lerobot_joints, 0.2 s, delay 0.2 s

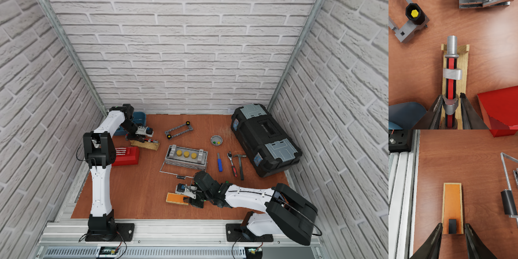R joints 54 75 25 1 -17 -23, 141 -26 56, 12 68 -72, 99 -14 4, 37. L joints 0 139 124 -73 21 101, 480 245 60, 2 -35 -93, -97 20 -10, 24. Camera -123 -59 886, 64 0 -77, 0 -100 1
{"right_j1.pos": 53.7, "right_j2.pos": 75.2, "right_j3.pos": 24.6, "right_j4.pos": 1.5, "right_j5.pos": -17.3, "right_j6.pos": -23.5, "right_grip.pos": 43, "left_j1.pos": -0.2, "left_j2.pos": 139.4, "left_j3.pos": 123.7, "left_j4.pos": -72.7, "left_j5.pos": 20.6, "left_j6.pos": 101.0, "left_grip.pos": 27}

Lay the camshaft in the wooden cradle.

{"right_j1.pos": 53.7, "right_j2.pos": 75.2, "right_j3.pos": 24.6, "right_j4.pos": 1.5, "right_j5.pos": -17.3, "right_j6.pos": -23.5, "right_grip.pos": 42, "left_j1.pos": -0.4, "left_j2.pos": 142.3, "left_j3.pos": 125.6, "left_j4.pos": -74.2, "left_j5.pos": 20.1, "left_j6.pos": 102.3, "left_grip.pos": 0}
